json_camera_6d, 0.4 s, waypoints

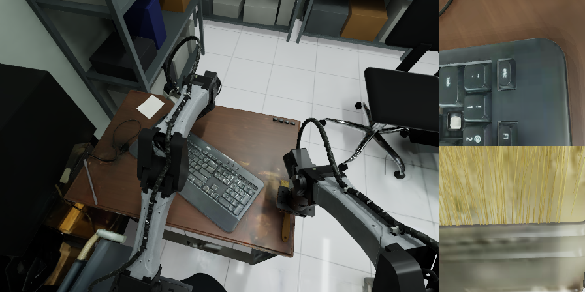R 210 192 687, 0 49 87, 97 21 -12, 28. L -153 -85 788, -62 22 76, 60 -49 63, 93. Camera 705, 0 -50 -87
{"right": {"position": [0.210, 0.192, 0.687], "rotation": [0.247, -0.843, 0.478, 0.969, 0.214, -0.124], "gripper": 0.028}, "left": {"position": [-0.153, -0.085, 0.788], "rotation": [-0.512, -0.841, -0.175, 0.597, -0.495, 0.631], "gripper": 0.093}}

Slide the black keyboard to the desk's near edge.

{"right": {"position": [0.199, 0.193, 0.681], "rotation": [0.226, -0.843, 0.488, 0.974, 0.194, -0.117], "gripper": 0.000}, "left": {"position": [-0.160, -0.074, 0.808], "rotation": [-0.501, -0.851, -0.159, 0.571, -0.463, 0.678], "gripper": 0.092}}
